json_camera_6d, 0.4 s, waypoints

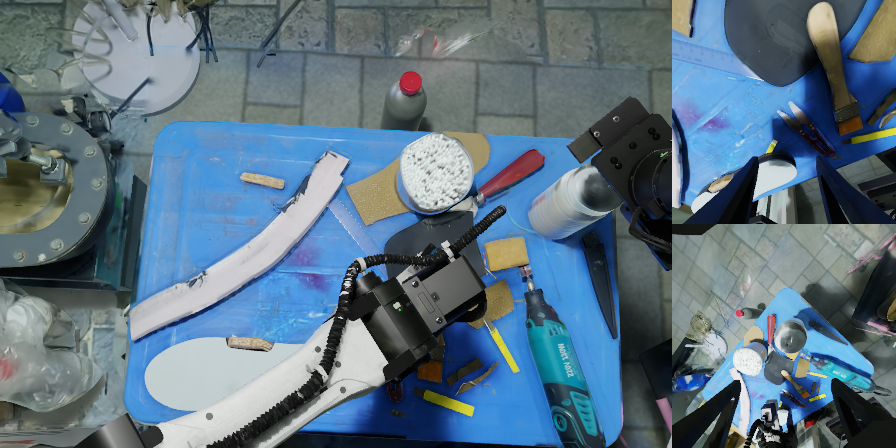R 276 -38 598, 7 -6 100, 63 78 0, 94. L 47 132 753, 1 19 98, 79 60 -12, 58. Camera 826, 0 -20 -98
{"right": {"position": [0.276, -0.038, 0.598], "rotation": [0.777, -0.622, -0.091, 0.625, 0.781, 0.003], "gripper": 0.094}, "left": {"position": [0.047, 0.132, 0.753], "rotation": [0.614, -0.777, 0.141, 0.789, 0.601, -0.124], "gripper": 0.058}}

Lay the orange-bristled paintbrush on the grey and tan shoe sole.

{"right": {"position": [0.284, -0.048, 0.621], "rotation": [0.894, -0.447, -0.030, 0.445, 0.894, -0.057], "gripper": 0.094}, "left": {"position": [0.087, 0.126, 0.749], "rotation": [0.374, -0.907, 0.194, 0.927, 0.367, -0.071], "gripper": 0.052}}
